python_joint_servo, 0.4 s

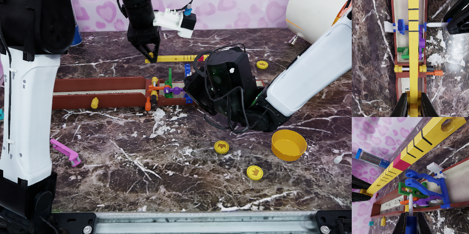R joints 53 104 39 43 23 67, 322 19 99, 82 45 -35, -1 -60 -80, 12. L joints -25 121 114 -79 9 65, 375 108 140, 0 -16 -99, -100 -1 0, 18. Camera -219 45 540, 70 1 -72, 0 -100 -2
right.servo_j([0.925, 1.808, 0.673, 0.758, 0.406, 1.172])
right.gripper.move(0.012)
left.servo_j([-0.433, 2.107, 1.991, -1.372, 0.149, 1.141])
left.gripper.move(0.018)

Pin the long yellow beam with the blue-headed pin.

right.gripper.move(0.006)
left.servo_j([-0.469, 2.164, 2.077, -1.384, 0.151, 1.090])
left.gripper.move(0.012)
